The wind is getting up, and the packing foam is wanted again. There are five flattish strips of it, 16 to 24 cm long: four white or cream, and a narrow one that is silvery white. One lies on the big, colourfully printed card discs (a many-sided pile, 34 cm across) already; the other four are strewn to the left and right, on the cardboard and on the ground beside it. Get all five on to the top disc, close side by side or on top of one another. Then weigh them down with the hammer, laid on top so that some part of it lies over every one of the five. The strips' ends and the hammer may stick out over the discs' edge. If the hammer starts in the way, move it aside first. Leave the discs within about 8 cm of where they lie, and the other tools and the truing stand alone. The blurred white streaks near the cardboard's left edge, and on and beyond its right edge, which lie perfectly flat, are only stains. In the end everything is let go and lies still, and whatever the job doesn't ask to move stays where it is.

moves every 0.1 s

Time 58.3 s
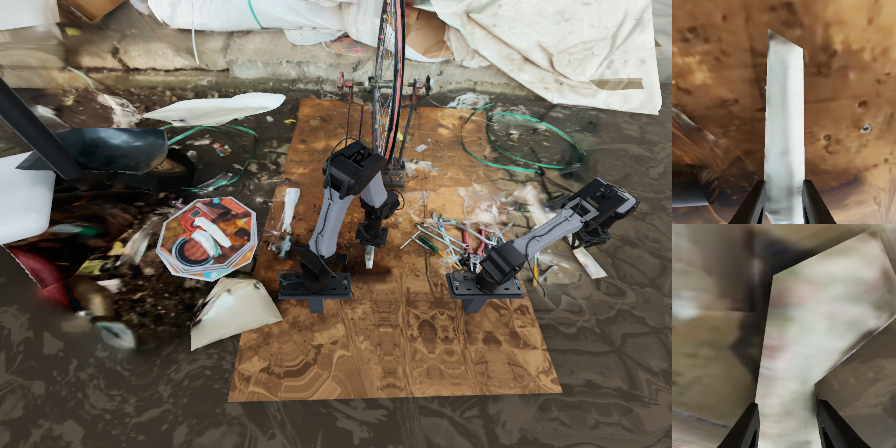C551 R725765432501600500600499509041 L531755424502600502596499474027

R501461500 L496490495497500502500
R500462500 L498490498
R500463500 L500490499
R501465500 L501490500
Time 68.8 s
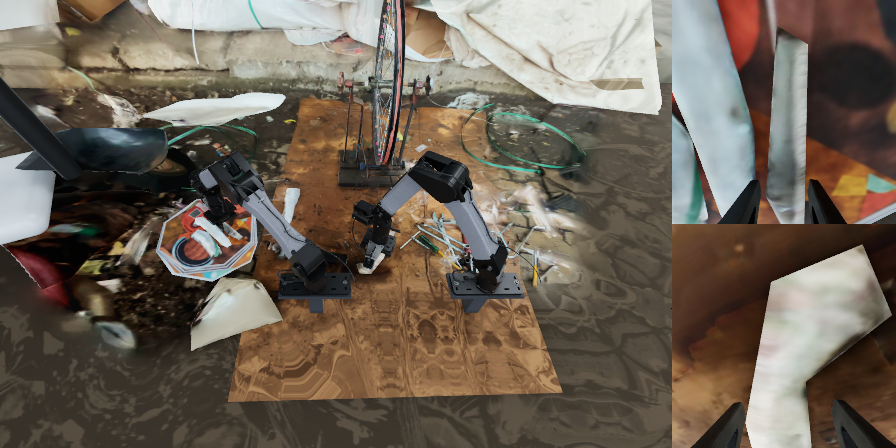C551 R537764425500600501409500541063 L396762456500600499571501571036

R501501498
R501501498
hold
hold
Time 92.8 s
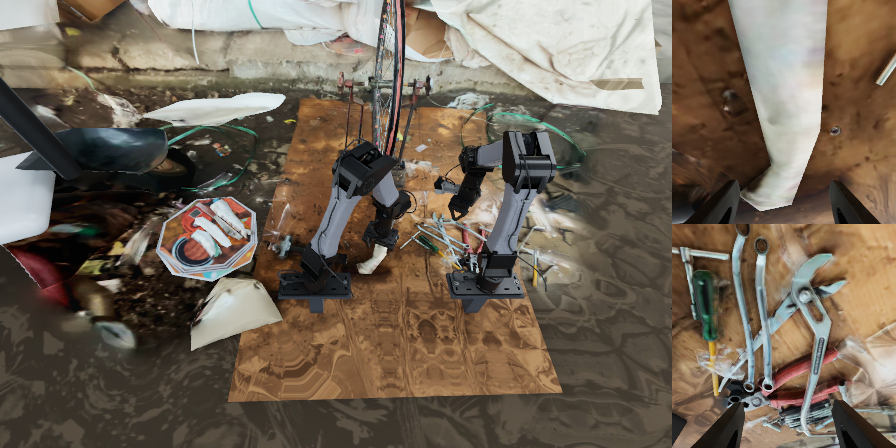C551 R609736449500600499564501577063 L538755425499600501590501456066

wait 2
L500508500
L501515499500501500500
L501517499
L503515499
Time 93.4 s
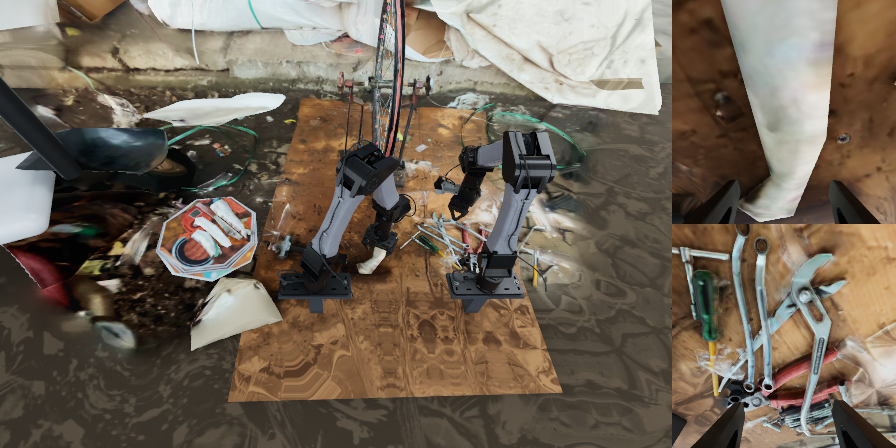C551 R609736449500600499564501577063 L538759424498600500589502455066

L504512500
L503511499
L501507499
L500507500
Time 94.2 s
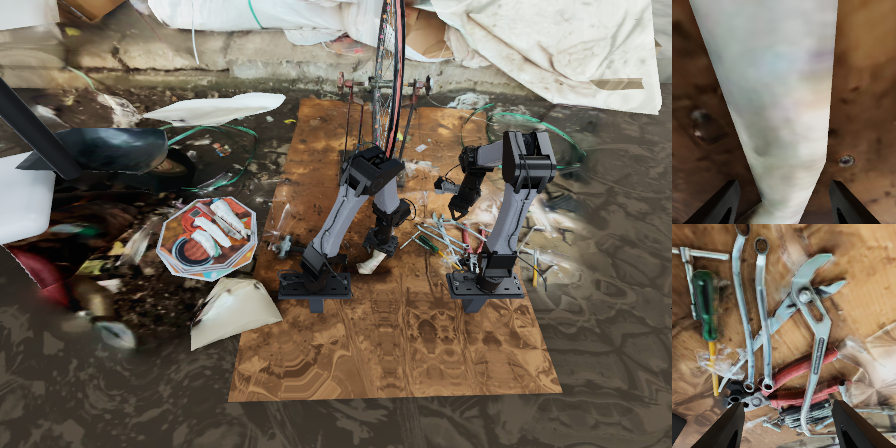C551 R609736449500600499564501577063 L539764425499600501589502455066

L499505499
L498503499
L498503498
L498502498
L497503497
L497503497
L497503497
L497503497
L497503497499501500500
L497502497498501499500
L497503497498501499495
L497502497498501499495
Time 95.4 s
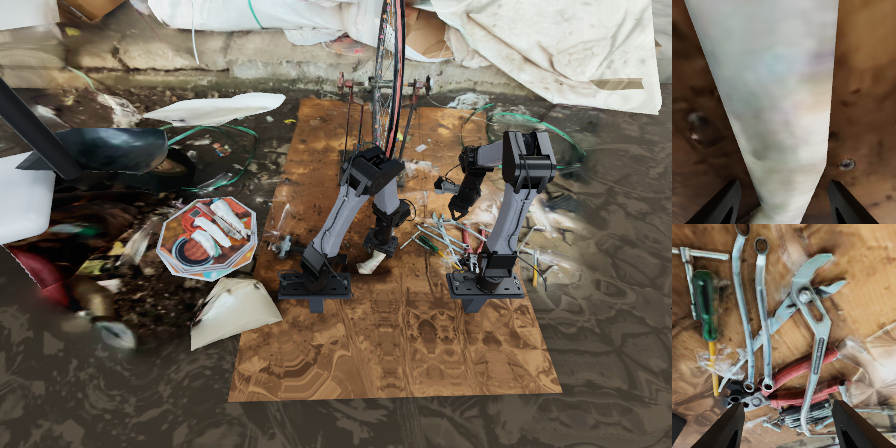C551 R609736449500600499564501577063 L539765425499600501589501455063

L498503496498501499493
L497502496498501500493
L497502496498501500493
L496502496499501501493
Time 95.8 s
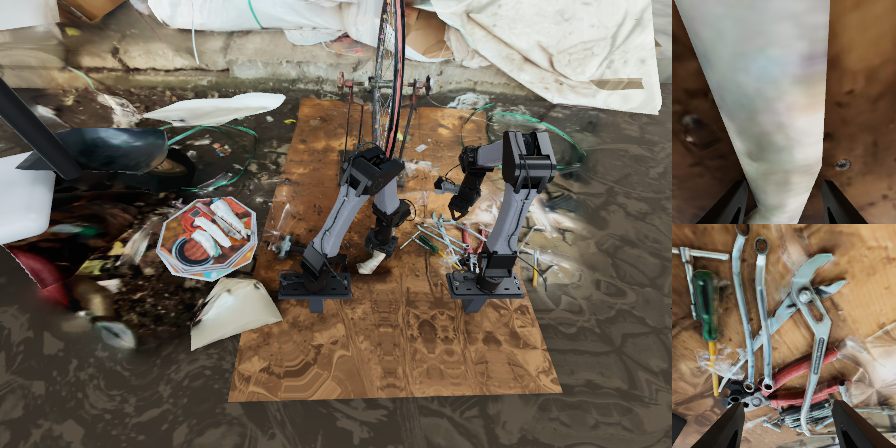C551 R609736449500600499564501577063 L540765425500600500589500454055

L496502497499501501493
L496502496499500501493
L496502496499500501493
L496502497499500501493
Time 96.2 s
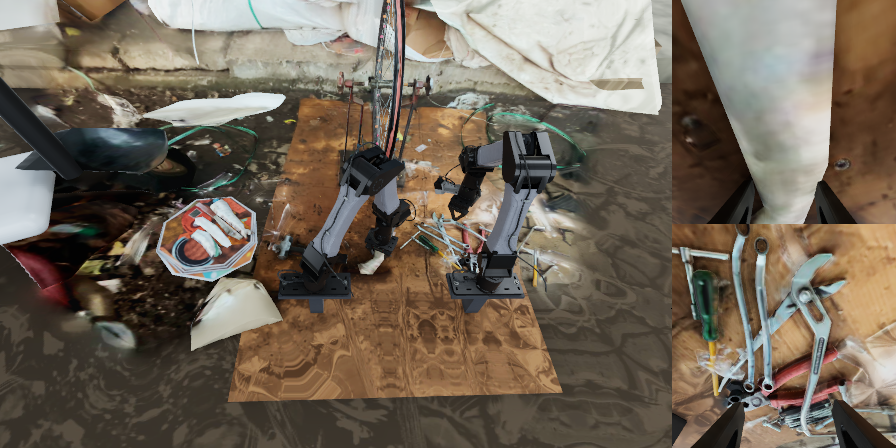C551 R609736449500600499564501577063 L540765425500600501589500454045

L496502496499500501493
L495501497499499501493
L495501497499499501493
L496501496499500501495
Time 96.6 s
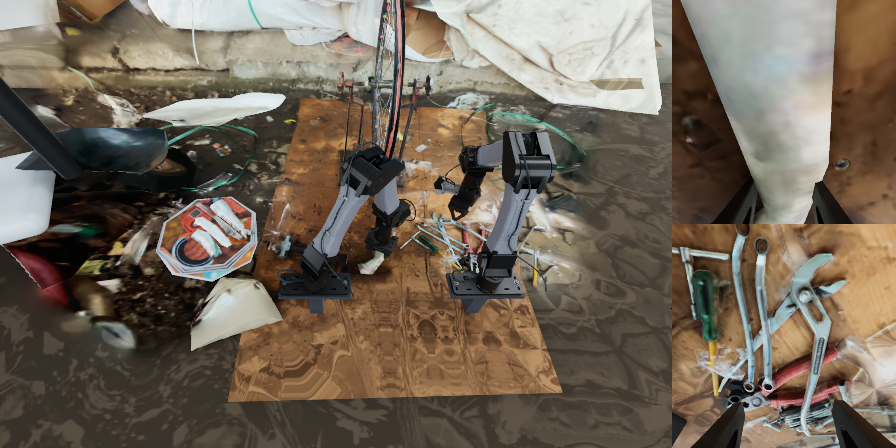C551 R609736449500600499564501577063 L540765425501600501589500453041

L496501496499499501506
L496499496
L496496496
L496492497
L497488497
L497481497
L497474497
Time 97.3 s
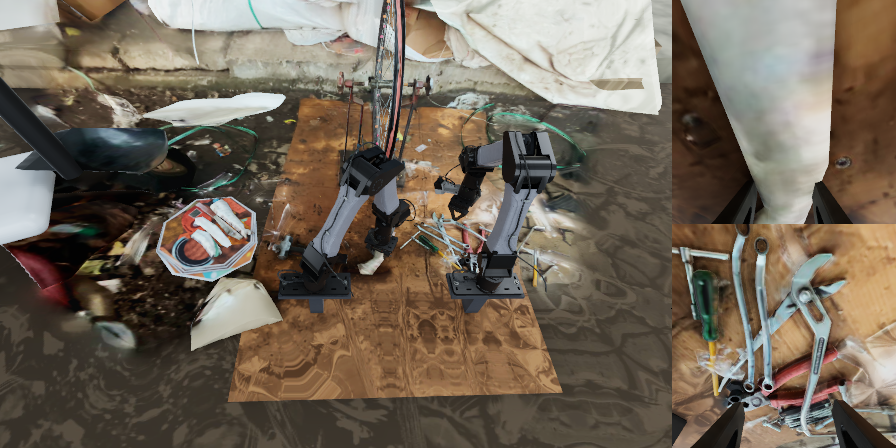C551 R609736449500600499564501577063 L539765424500600500589500454041

L498463498
L499456499
L499464499
L497475497
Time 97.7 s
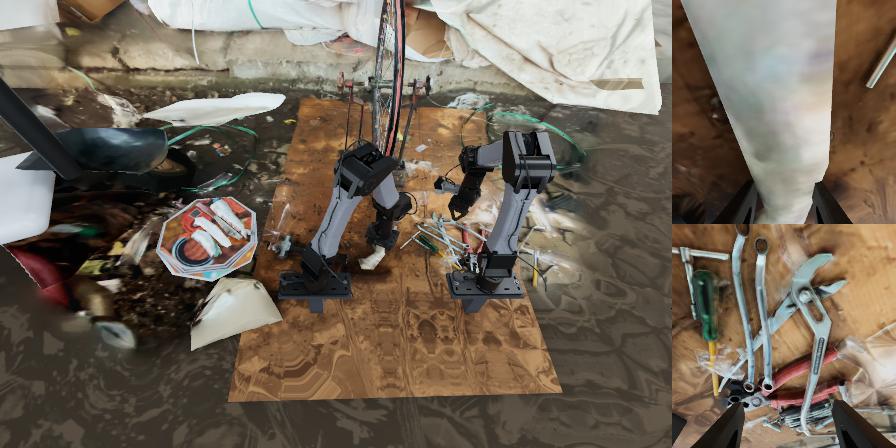C551 R609736449500600499564501577063 L540757425501600501589500454041

L497485497
L498487498
L500487499
L501487500
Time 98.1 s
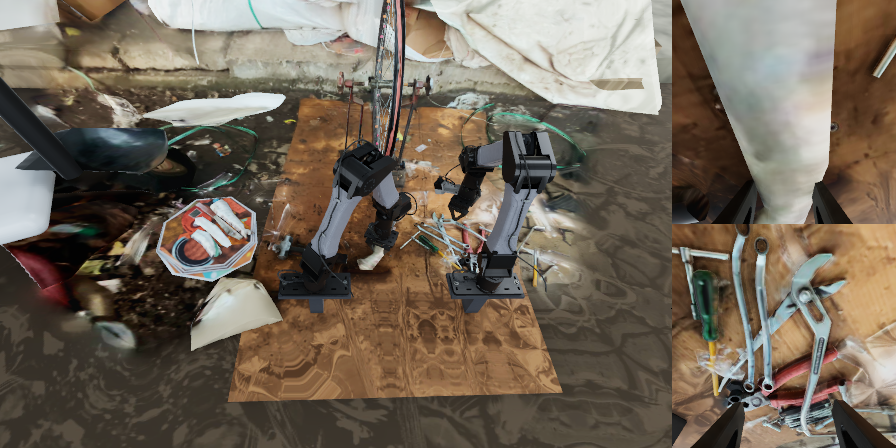C551 R609736449500600499564501577063 L538756423499600500589500454041

L502487501
L503490502
L503494502
L503498502
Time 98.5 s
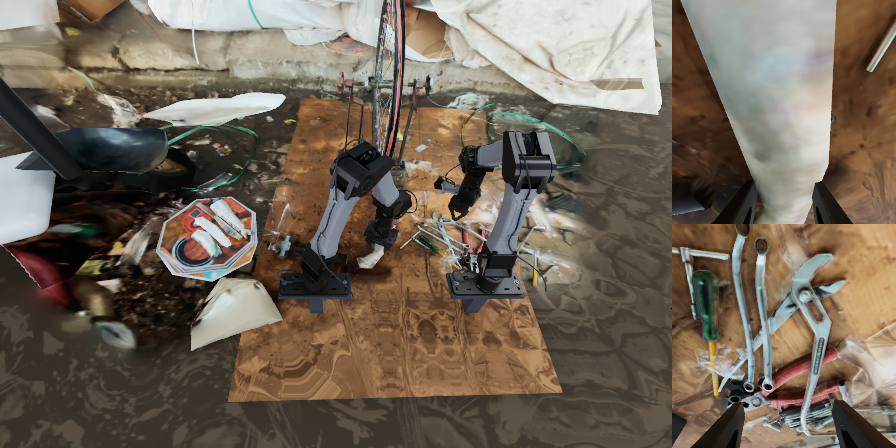C551 R609736449500600499564501577063 L538753423499600500589500454041

L503499503
L502499503
L502500502
hold
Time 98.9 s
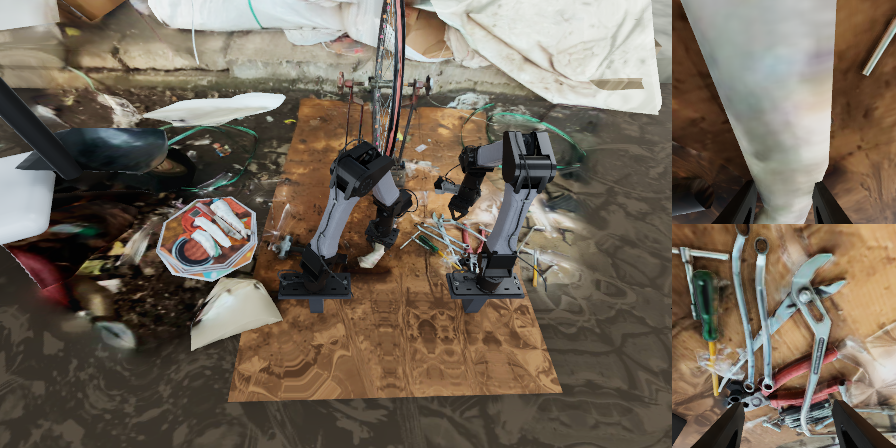C551 R609736449500600499564501577063 L539753424500600500589500454041

hold
L487494501500496500500
L473488501500492500500
L467486500500490500500
L456490496498489501500
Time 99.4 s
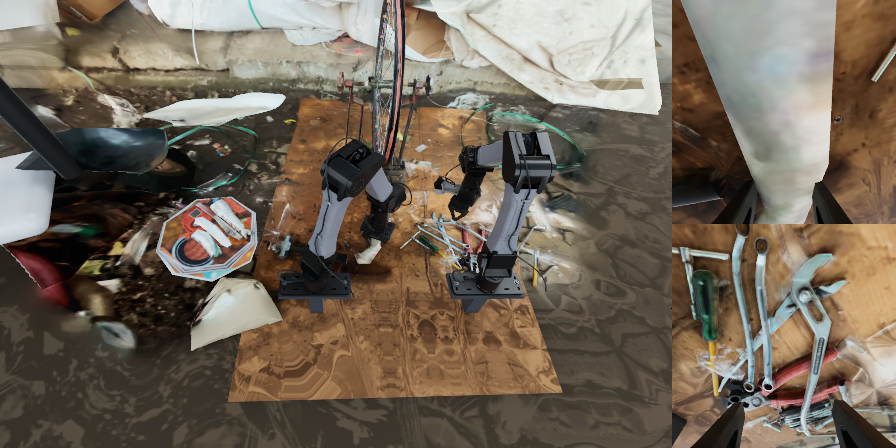C551 R609736449500600499564501577063 L534748426502600503592499460041

L452497492497490503500
L446500491496490503500
L457501491497493503500
L459501492497495502500
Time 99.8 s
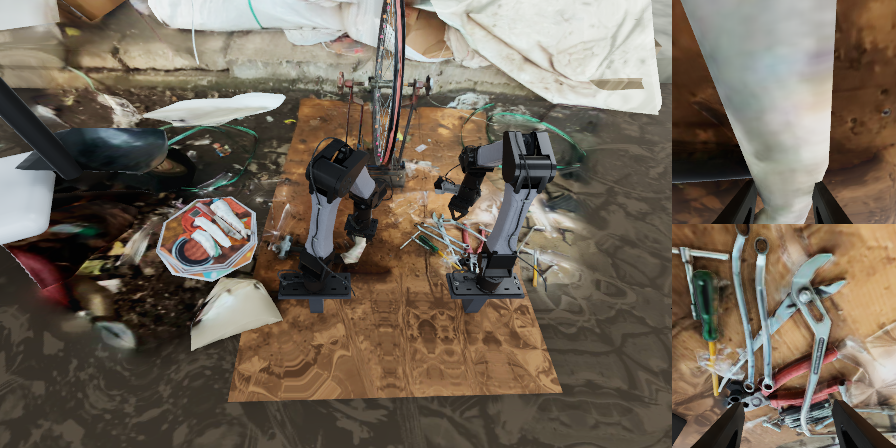C551 R609736449500600499564501577063 L521746427501600502596499473041

L458503492497496502500
L450504491497494502500
L459505490497496502500
L461504491498497501500
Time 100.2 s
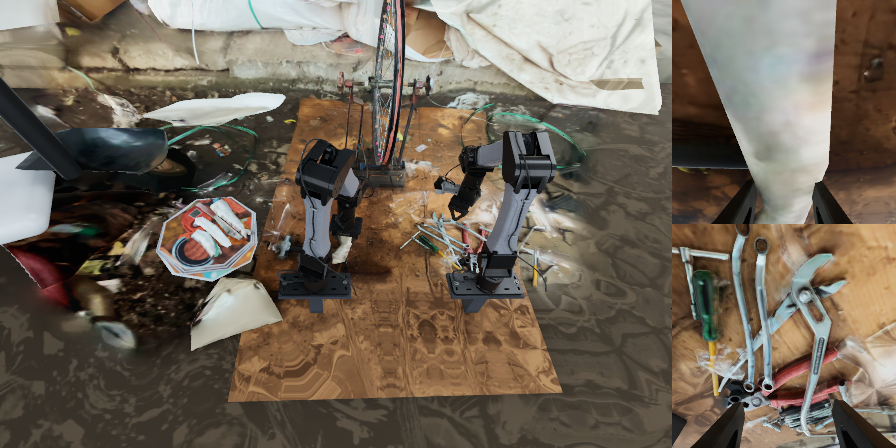C551 R609736449500600499564501577063 L508746427500600501599500483041

L460504492498497501500
L453505492498494501500
L464505492499497501500
L465505491499498500500
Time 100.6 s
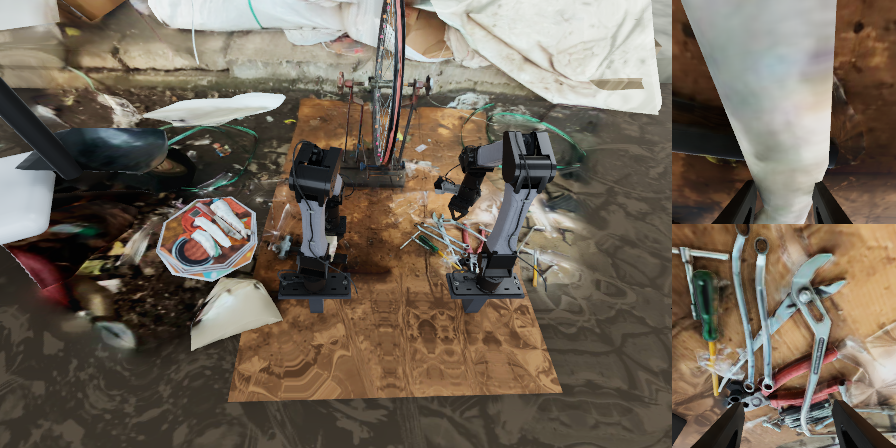C551 R609736449500600499564501577063 L496746427500600501600500493041

L462505492499497500500
L455504494499494500500
L466505493
L468505492499499500500
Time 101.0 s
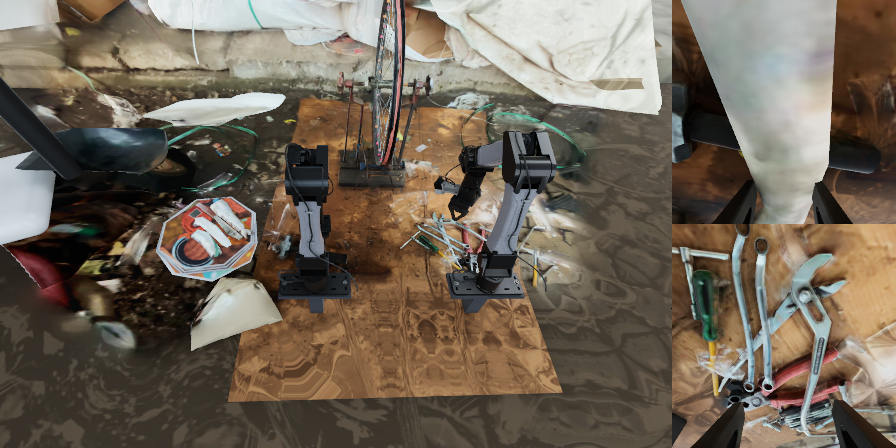C551 R609736449500600499564501577063 L483746428499600501600501503041

L465505493499498500500
L457505493499495500500
L467505495499497500500
L468505497499498500500
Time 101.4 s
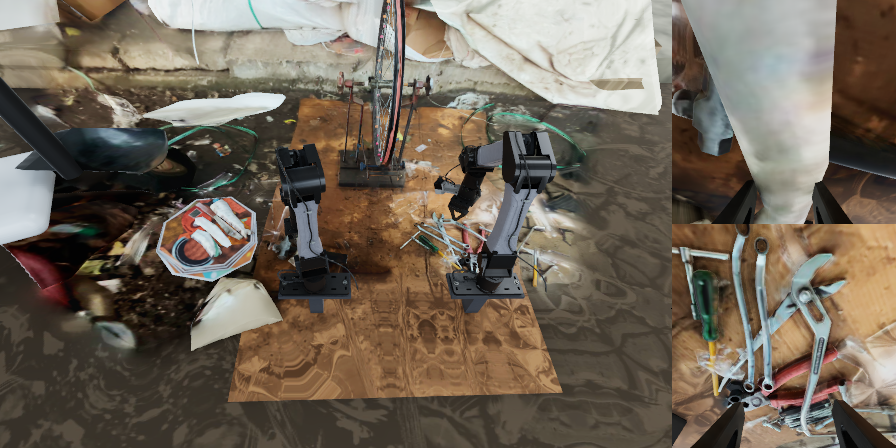C551 R609736449500600499564501577063 L471745427499600501599501512041

L465505500499498500500
L457506498498495499500
L467507497497497499500
L470507495497498499500
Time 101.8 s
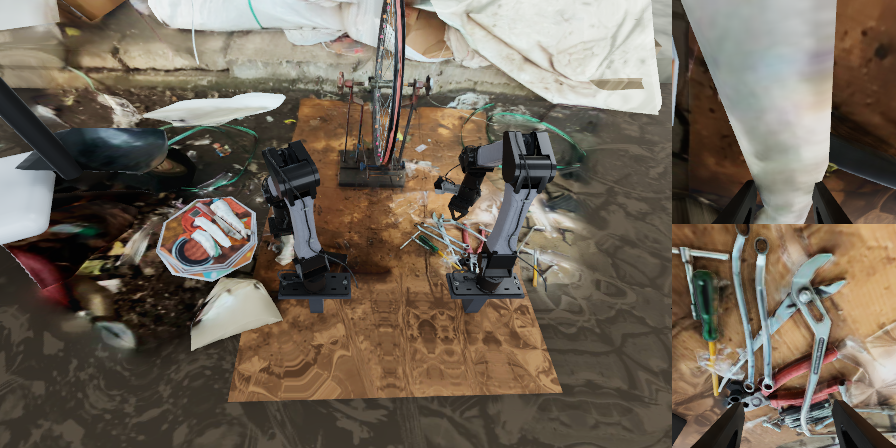C551 R609736449500600499564501577063 L458745429498600503598501521041

L469508493496497498500
L461508492496494498500
L469508493496496498500
L471508493496496498500
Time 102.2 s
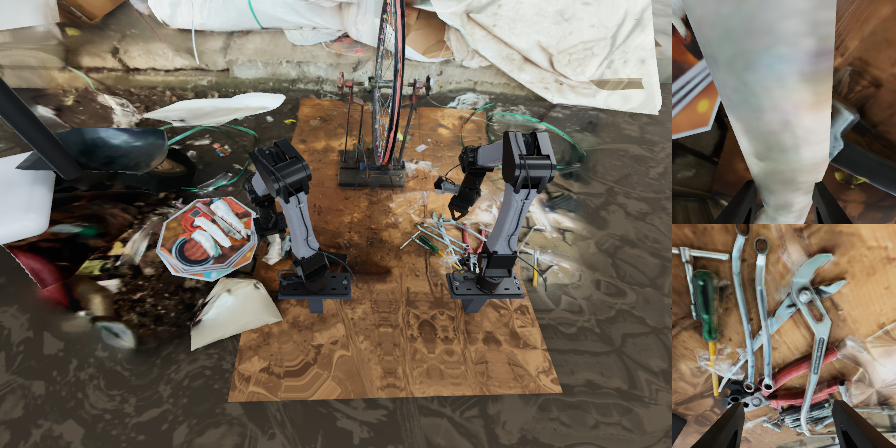C551 R609736449500600499564501577063 L446745429497600503595502530041

L469509492496496497500
L462509492496494497500
L472509492496496497500
L475509492496496497500
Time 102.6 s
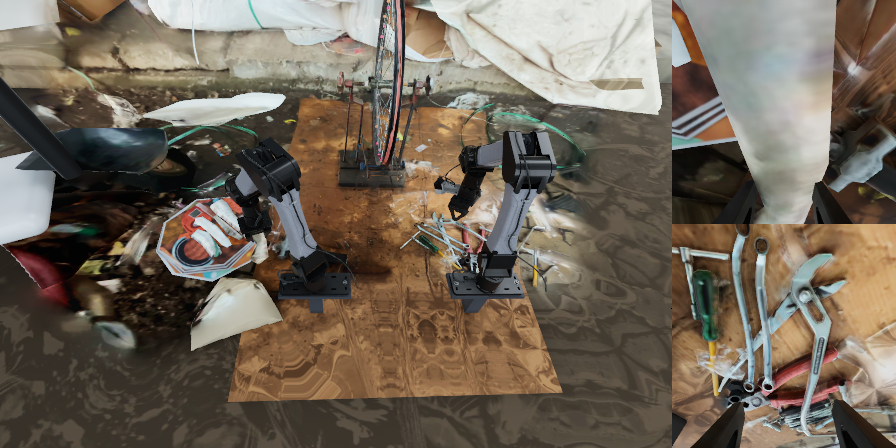C551 R609736449500600499564501577063 L433744430496600503592502538041

L474510491496495496500
L465511491496493496500
L461511491496492496500
L463512492496493496500
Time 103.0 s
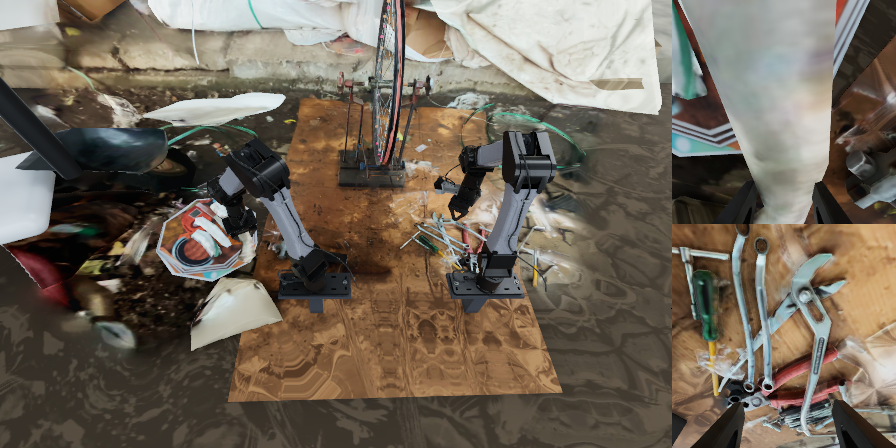C551 R609736449500600499564501577063 L420744430496600503588502547041

L465512492496493496500
L466513491496492495500
L466514490496492495500
L465514490496491495500
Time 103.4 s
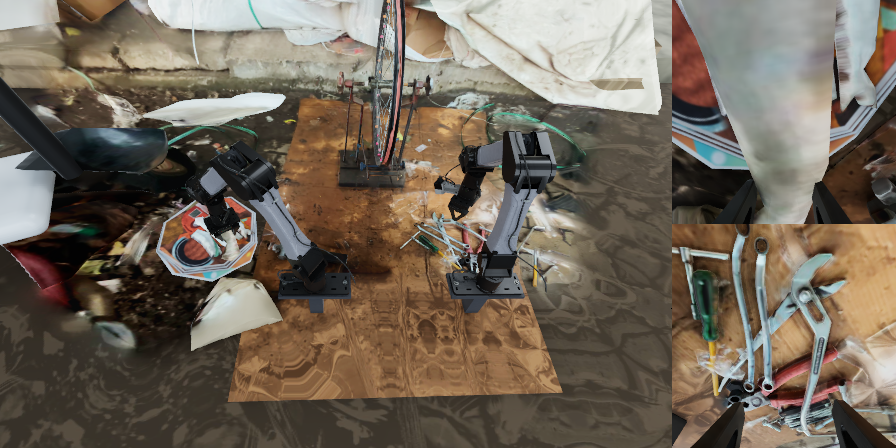C551 R609736449500600499564501577063 L405744431495600503583503555041

L466515490496491495500
L466516490496490494500
L467517489496490494500
L468521489496489494500
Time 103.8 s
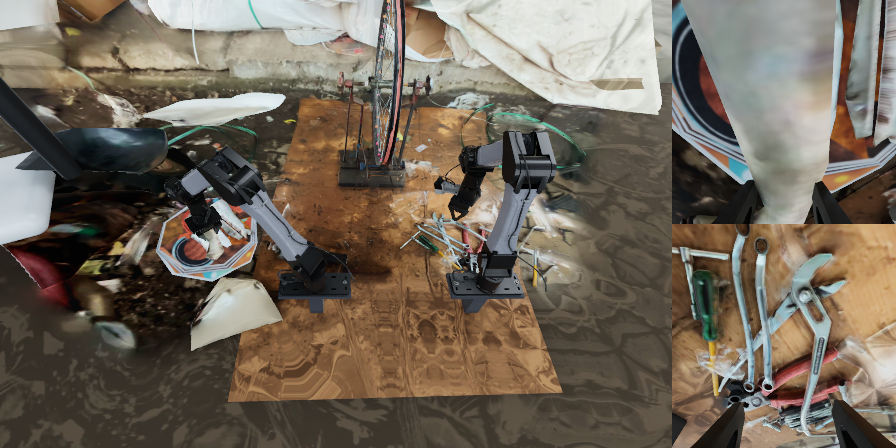C551 R609736449500600499564501577063 L390743432494600503578503563041

L469523488496489493500
L470528489496488493500
L471531489496488493500
L486529488496491493500
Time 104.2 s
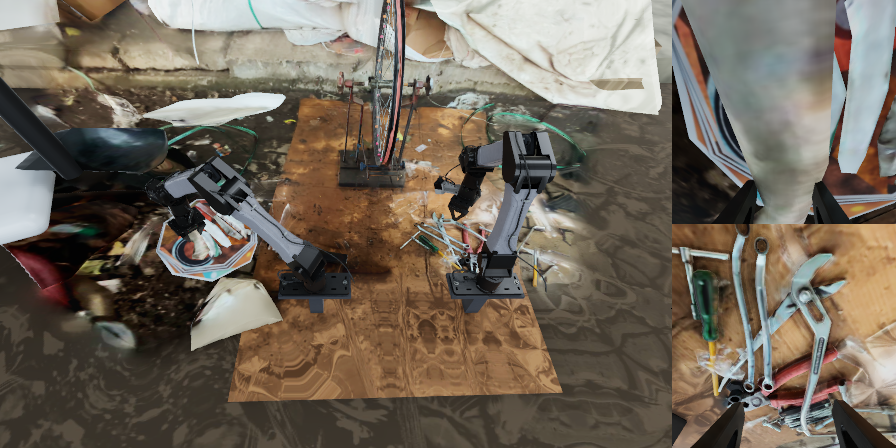C551 R609736449500600499564501577063 L377745433494600503571502570041

L491532488496491493500
L494533488495491493500
L489535490496491494500
L494533489496492494500
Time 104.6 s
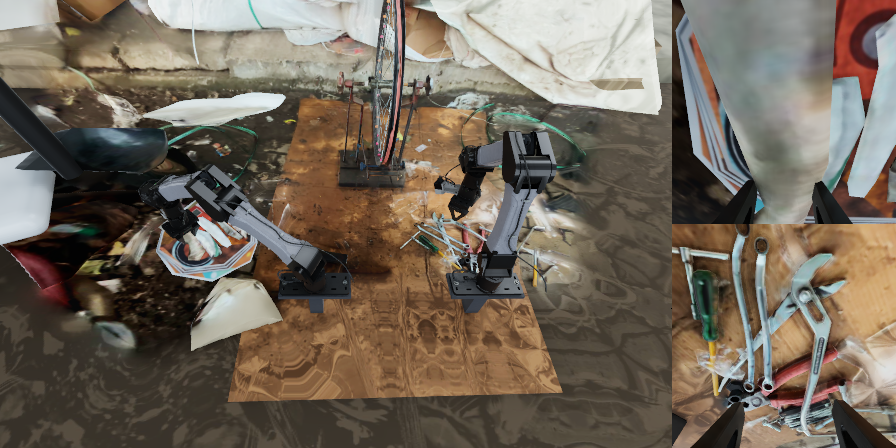C551 R609736449500600499564501577063 L370749433494600503566502575041

L502534487496494494500
L507533487497496494500
L507533489497498495500
L506531489497498495500
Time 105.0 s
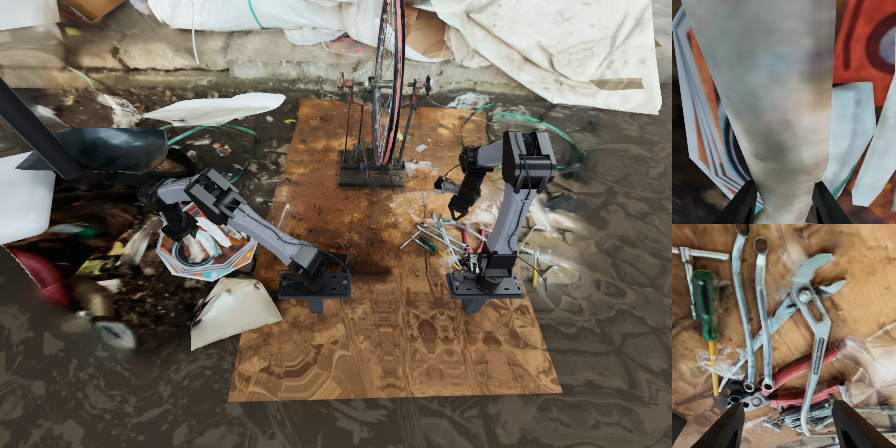C551 R609736449500600499564501577063 L370752433496600502564501577041

L506533490497498496500
L505533490497498496500
L504532491498499497500
L503532491498499497500
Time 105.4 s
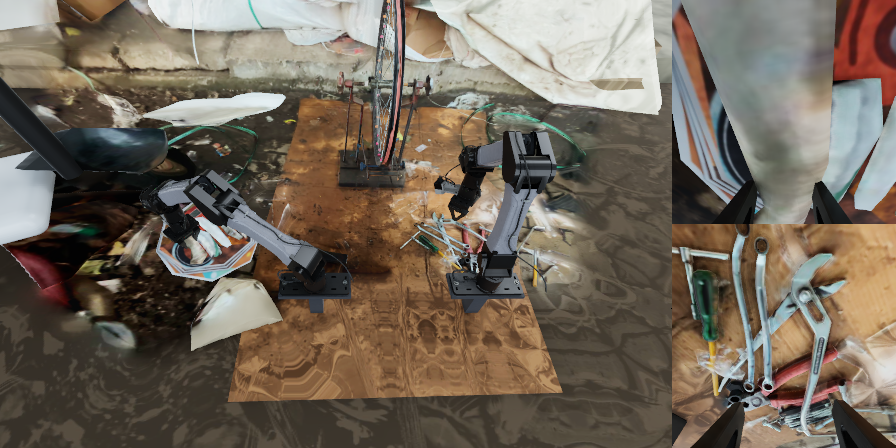C551 R609736449500600499564501577063 L370754432498600501563501577041

L502532491498499498500
L502531492
L501529492
L502528492498499498514
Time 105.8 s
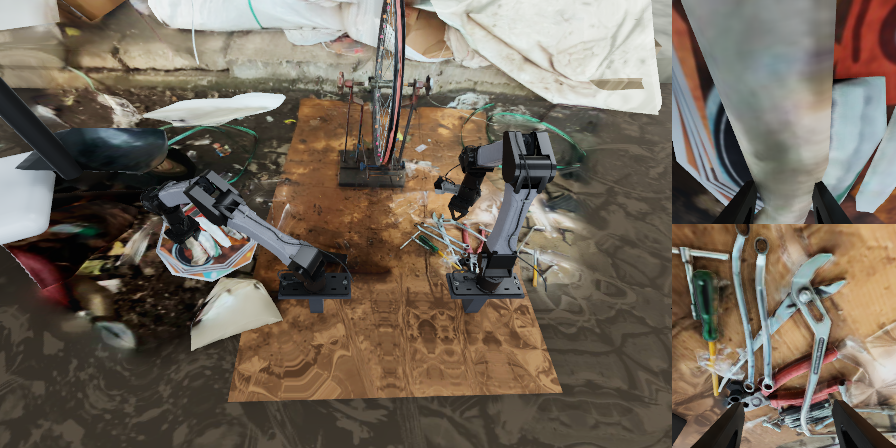C551 R609736449500600499564501577063 L371755432499600500563500577043

L502528492498499498510
L502528492
L501527492
L501523493
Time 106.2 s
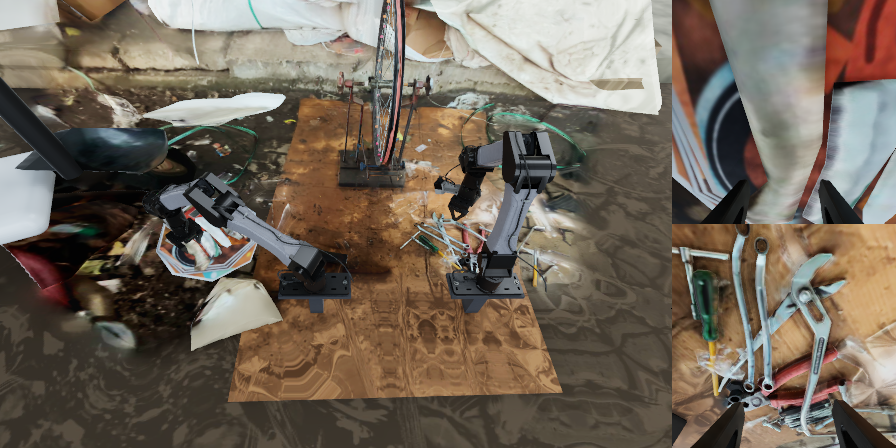C551 R609736449500600499564501577063 L371760431500600500563500578051

L500514494
L500505496
hold
L502501499
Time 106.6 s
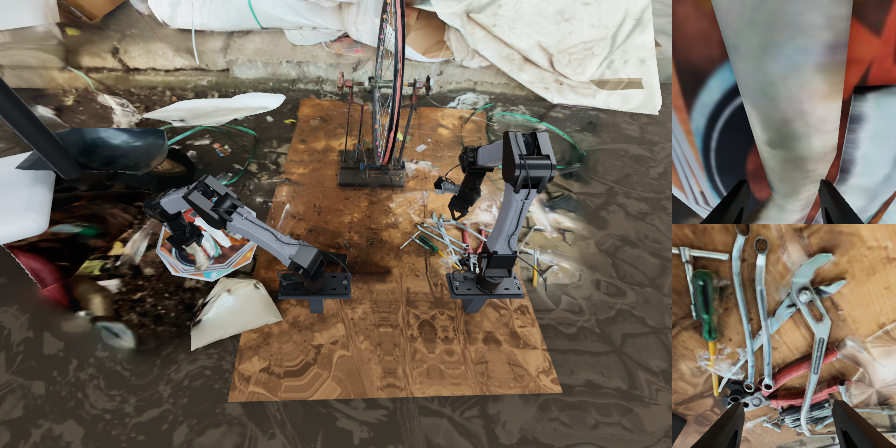C551 R609736449500600499564501577063 L371763430499600500562501578051

L502500499
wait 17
L501496500
L501493500
L501486500
L501479500
L505474501500499500500
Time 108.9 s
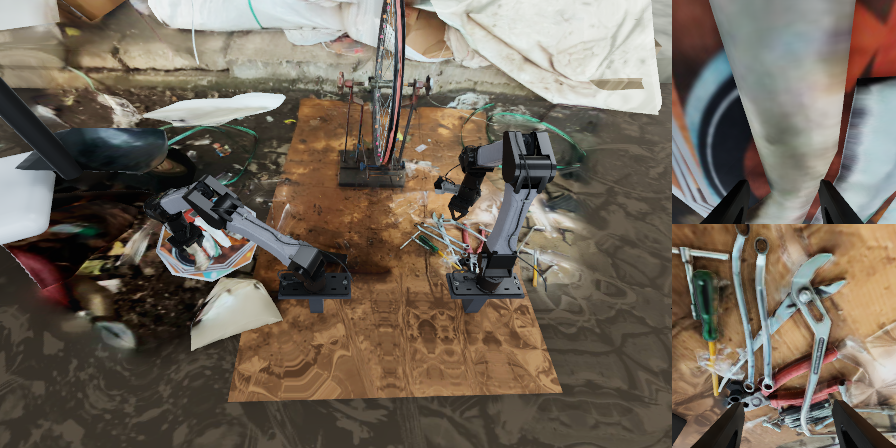C551 R609736449500600499564501577063 L372763429501600498562501578051

L507469501501498501500
L515459503501496502500
L520451506502493503500
L525452509503492505506
